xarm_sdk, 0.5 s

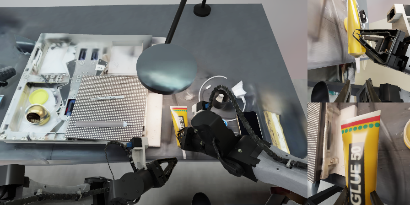R 233 -73 82, 47 46 -75, 4 -87 -50, 27. L 145 -35 92, 55 -77 -32, -7 -42 90, 24. Camera -1 4 710, 49 2 -87, 1 -100 -2
right.set_servo_cartesian([232.7, -73.2, 81.7, -146.5, -25.3, -13.1])
right.set_gripper_position(250)
left.set_servo_cartesian([145.4, -35.2, 91.6, 109.4, -16.6, 30.0])
left.set_gripper_position(219)

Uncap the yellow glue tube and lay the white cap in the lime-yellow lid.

right.set_servo_cartesian([233.8, -72.0, 84.5, -145.8, -25.4, -13.3])
right.set_gripper_position(0)
left.set_servo_cartesian([145.4, -35.2, 91.5, 109.5, -16.6, 29.9])
